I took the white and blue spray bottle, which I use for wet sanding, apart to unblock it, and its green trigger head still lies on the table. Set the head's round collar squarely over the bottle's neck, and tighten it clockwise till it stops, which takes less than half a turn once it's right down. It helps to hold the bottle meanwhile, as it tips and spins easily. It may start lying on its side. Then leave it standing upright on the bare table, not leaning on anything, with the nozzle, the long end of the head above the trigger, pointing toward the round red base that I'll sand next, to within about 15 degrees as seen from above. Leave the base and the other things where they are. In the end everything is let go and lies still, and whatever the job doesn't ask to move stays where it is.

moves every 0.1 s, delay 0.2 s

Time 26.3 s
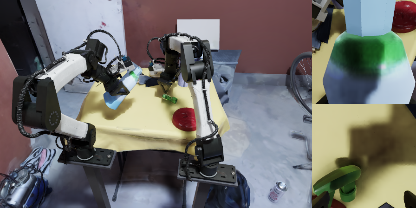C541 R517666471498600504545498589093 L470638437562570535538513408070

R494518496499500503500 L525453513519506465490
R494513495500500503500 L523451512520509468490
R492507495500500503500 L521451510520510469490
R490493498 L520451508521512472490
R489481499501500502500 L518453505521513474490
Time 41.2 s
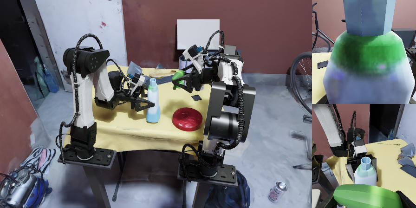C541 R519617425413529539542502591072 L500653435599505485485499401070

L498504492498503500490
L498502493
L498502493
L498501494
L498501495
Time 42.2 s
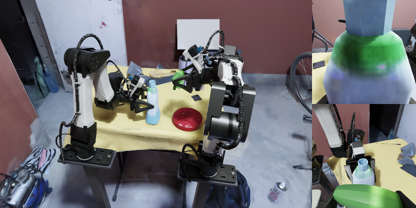C541 R519617425413529539542503591072 L500654433598504482482499402070

L500507500
L500508500
L500507501498498501490
L500507502497498502490
L500507502497498502490
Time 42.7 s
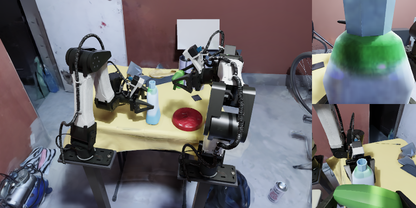C541 R519617425413529540542503591072 L500654432598503481481500402070

L500507502497498502490
L500507502497498502490
L500507502497498502490
L500507502497498502490
L500507502497498502490
L500506502498498502490
R492495502500496500490 L500506502498498502490
R484491503501492501490 L500506502498498502490
R477487505501489501490 L500506502498498502490
R476483509502488501490 L500506502498498502490
R475481512503489501490 L500506502498498502490
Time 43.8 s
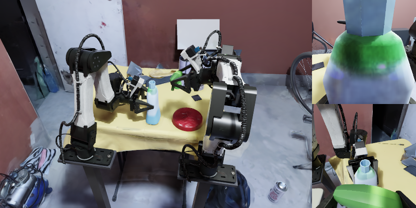C541 R516618424411529535538504593072 L500654432598503481481500402070

R475481512504489501490 L500506502498498502490
R474484512503489501490 L500506502498498502490
R474485513503490501490 L500506502498498502490
R482487512503493501490 L500506502498498502490
R483489511503494502490 L500506502498498502490
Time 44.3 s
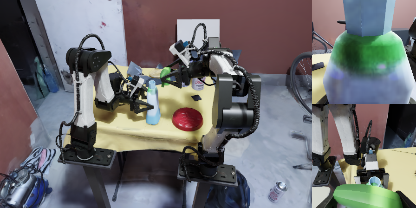C541 R506614426406528520522504598072 L500654432598503481481500402070

R484489512503495502490 L500506502498498502490
R482490511503494502490 L500506502498498502490
R486489510504496501490 L500506502498498502490
R489490510504497501490 L500506502498498502490
R490492510504497501490 L500506501498498502490
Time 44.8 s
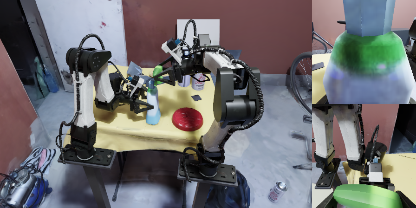C541 R499614427404527512514504599072 L500654432598503481481500402070

R489494510503497501490 L500506502498498502490
R489495510503497501490 L500506502497498502490
R488495509503497501490 L500506502497498502490
R489495509503497501490 L500506502498498502490
R492495509503497501490 L501506501498498502490
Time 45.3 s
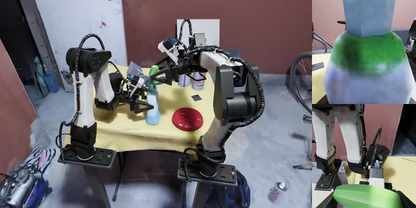C541 R496614428404526509510503599072 L500654432598503481481500402070

R495495509 L500506502498498502490
R496494508 L500506502497498502490
R496492507503499501490 L500506502498498502490
R496491507503499501490 L500506502498498502490
R497493506503499501490 L500506502498498502490
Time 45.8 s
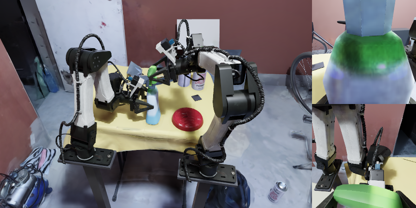C541 R495615428404526507508503600072 L500654432598503481481500402070

R498496504 L500506502497498502490
R499498501 L500506502497498502490
L500506502498498502490
L500506502498498502490
R500504499 L500506502497498502490
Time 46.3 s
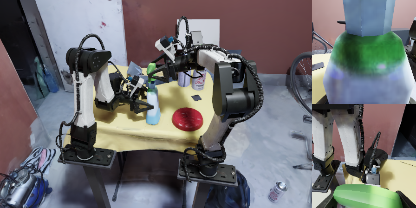C541 R494613430403525507508500600072 L500654432598503481481500402070

R500509499 L500506502497498502490
R500514499 L500506502497498502490
R500519498 L500506502498498502490
R500520497497500500490 L500506502498498502490
R500521496496500499490 L500506502497498502490
R500519496497500499490 L500506502497498502490
R501520496497500499490 L500506502497498502490
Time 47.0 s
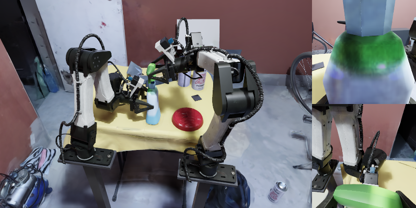C541 R494614431403524508508498600072 L500654432598503481481500402070

R501522497496500499490 L500506502498498502490
R501522497496500499490 L500506502497498502490
R501525497496500499490 L500506502497498502490
R502525497496501498490 L501506502498498502490
R502525498495502498490 L501506501497498502490
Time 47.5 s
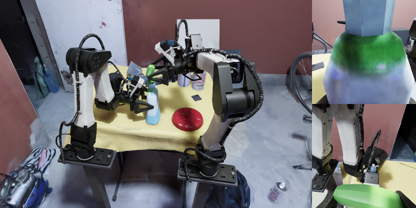C541 R493615431403523507506496600072 L500654432598503481481500402070

R503525499494502496490 L500506502497498502490
R503526498493503496490 L500506502497498502490
R503526498493503495490 L500506502498498502490
R503526498493503495490 L500506502497498502490
R503524500493504495490 L500506502497498502490
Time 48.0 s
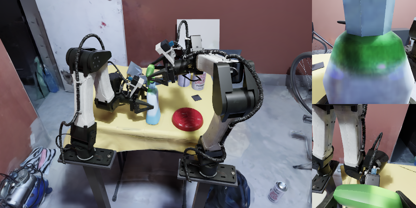C541 R493615430402520505504495600071 L500654432598503481481500402070

R503524500493504495490 L500506502498498502490
R503524500493504495490 L500506502498498502490
R503524500493504494490 L500506502497498502490
R504524500493504494490 L500506502497498502490
R504518500493504494490 L500506502498498502490
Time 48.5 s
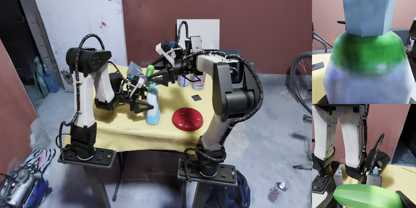C541 R493615430402519504504495600071 L500654432598503481481500402070

R503512500493504494490 L500506502498498502490
R503506501494504494490 L500506502498498502490
R503501501494504494490 L500506502498498502490
R503496501496503496490 L500506502498498502490
R502488500 L500506502497498502490
R502486500 L500506502497498502490
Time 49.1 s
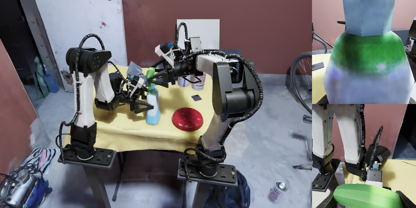C541 R493618430403524506506500600071 L500654432598503481481501402070

R502487500 L500506502497498502490
R502488500 L500506502497498502490
R502489500 L500506502497498502490
R502489500 L500506502497498502490
R502490499 L500506502497498502490
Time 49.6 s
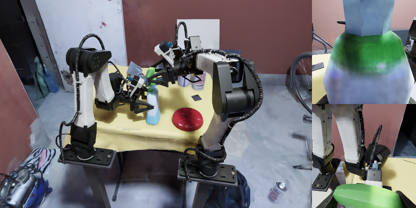C541 R493617430403525506507502600071 L500654432598503481481501402070

R501492498 L500506502497498502490
R501494498 L500506502497498502490
R501496498 L500506502497498502490
R501496499 L500506502497498502490
R500496499 L500506502497498502490
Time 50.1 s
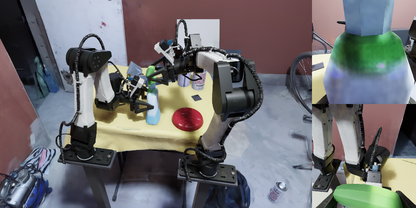C541 R493616430404526506507502600071 L500654432598503481481501402070

R500496499 L500506502497498502490
R500496499 L500506502497498502490
R500498499 L500506502497498502490
L500506502497498502490
L500506502497498502490
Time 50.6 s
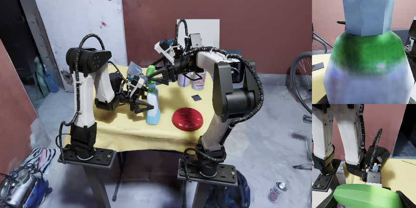C541 R493615430404525507507501600071 L500654432598503481481501402070

L500506502497498502490
R500500501 L500506502497498502490
R501500502 L500506502497498502490
R501501502 L500506502497498502490
R500502502 L500506502497498502490
R499504501 L500506502497498502490
R499505501 L500506502497498502490
R499507501 L500506502497498502490
R499508501 L500506502497498502490
R499511501 L500506502497498502490
R499513500 L500506502497498502490
R499517500 L500506502497498502490
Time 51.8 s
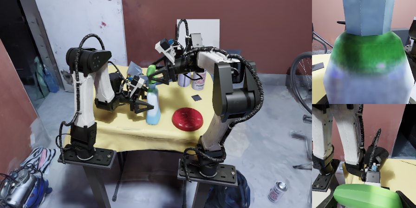C541 R494615430403525507508500600071 L500654432598503481481501402070

R499520499 L500506502497498502490
R499518499 L500506502497498502490
R499520500 L500506502497498502490
R500523500497500498490 L500506502497498502490
R500523501497501498490 L500506502497498502490
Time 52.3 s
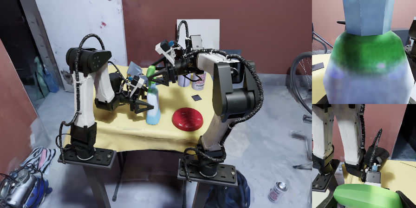C541 R494616430403523506506499600071 L500654432598503481481501402070

R500520501498501498490 L500506502497498502490
R500519501497501498490 L500506502497498502490
R500517502497501498490 L500506502497498502490
R500516502497501498490 L500506502497498502490
R500516502497501498490 L500506502497498502490
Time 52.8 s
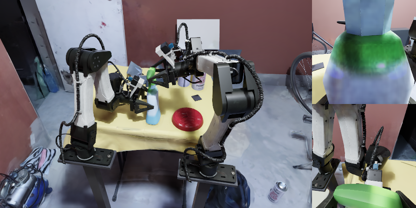C541 R493618429403523506506498600071 L500654432598503481481501402070

R500515501497501498490 L500506502497498502490
R500512501497501498490 L500506502497498502490
R500509501497501498490 L500506502497498502490
R500506501 L500506502497498502490
R500506501 L500506502497498502490
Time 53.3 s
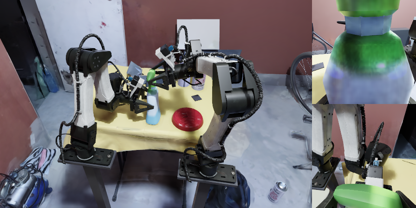C541 R494620430403523506506499600071 L500654432598503481481501402070

R500505501 L500506502497498502490
R500504501 L500506502497498502490
L500506502497498502490
L500506502497498502490
L500506502497498502490
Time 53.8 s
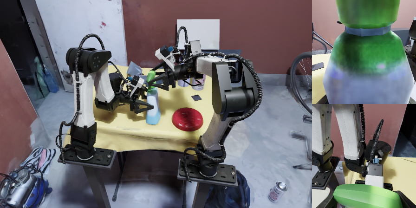C541 R494622430403524506507500600071 L500654432598503481481501402070

L500506502497498502490
L500506501497498502490
L500506501497498502490
R500499500500500500524 L500506502497498502490
R500498499501500500524 L500506502497498502490
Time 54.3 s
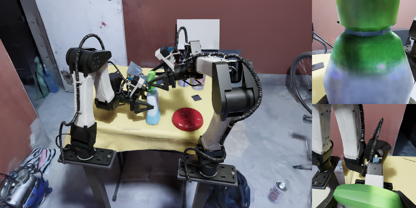C541 R494622430403525507507501600071 L500654432598503481481501402070

R504482499499502499521 L500506502497498502490
R507462497498503501500 L500506501497498502490
R505458497493505499500 L500506502497498502490
R503460496489507498500 L500506502497498502490
R501470493484508496500 L500506502497498502490
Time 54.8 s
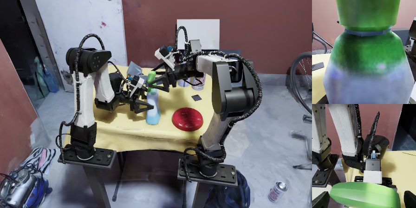C541 R495621431405530509511505599093 L500654432598503481481501402070

R500477492481510495500 L500506501497498502490
R499478493481510494500 L500506501497498502490
R498478493481510494500 L500506502497498502490
R498478493482511494500 L500506502497498502490
R497481494481512494500 L500506502497498502490
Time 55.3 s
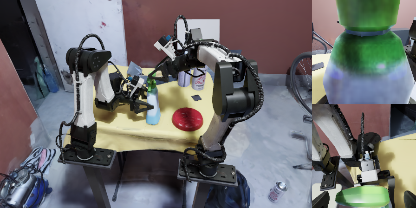C541 R496616432411542515527524593093 L500654432598503481481501402070

R497484495480513494500 L500506501497498502490
R497484497480513494500 L500506502497498502490
R497486499481514494500 L500506502497498502490
R497487499481514493500 L500506502497498502490
R497488498482515493500 L500506502497498502490
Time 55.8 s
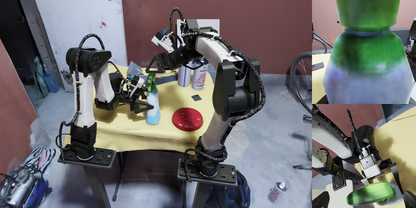C541 R497614432420557517546541579093 L500654432598503481481501402070

R497487498483515493500 L500506502497498502490
R497488498484516493500 L500506502497498502490
R497488498484517492500 L500506502497498502490
R497488499485518492500 L500506501497498502490
R498488499486518491500 L500506501497498502490
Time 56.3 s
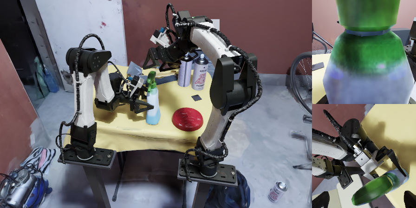C541 R496613432432571517565549558093 L500654432598503481481501402070

R498490500487519491500 L500506501497498502490
R499491500487520491500 L500506502497498502490
R499492499488521490500 L500506502497498502490
R499492499490522490500 L500506502497498502490
R499492499492522490500 L500506502497498502490
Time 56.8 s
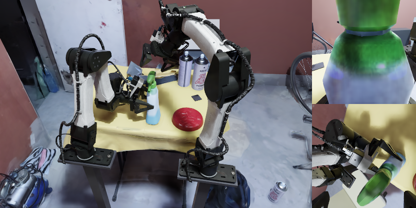C541 R496613433448584516583545532093 L500654432598503481481501402070

R500492499493523489500 L500506502497498502490
R501493500494524489500 L500506502497498502490
R501493500496524489500 L500506502497498502490
R503495499497524489500 L500506502497498502490
R503495499499525488500 L500506501497498502490
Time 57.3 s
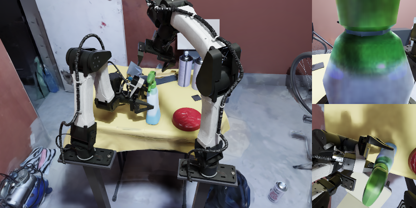C541 R495613433468593517595532505093 L500654432598503481481501402070

R503494499500519492500 L500506502497498502490
R503494499501512496500 L500506502497498502490
R504493498501507499500 L500506502497498502490
R502492498501504501500 L500506501497498502490
R500492498 L500506502497498502490
